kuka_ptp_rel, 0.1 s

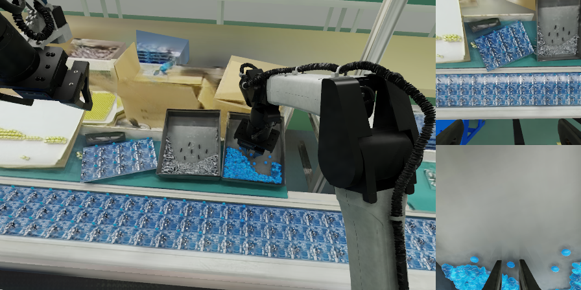R joints 20 128 105 -52 3 39, 466 -72 46, 25 4 -97, -31 -94 -12, 17. L joints 13 77 98 -85 6 12, 271 273 301, 46 0 -89, -1 -100 0, 94. Camera -65 0 527, 75 3 -66, 7 -100 4

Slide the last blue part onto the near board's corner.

R: PTP_REL {A1 0.16, A2 -0.18, A3 -0.60, A4 0.63, A5 0.43, A6 0.06}
R: GRIP(12.4)
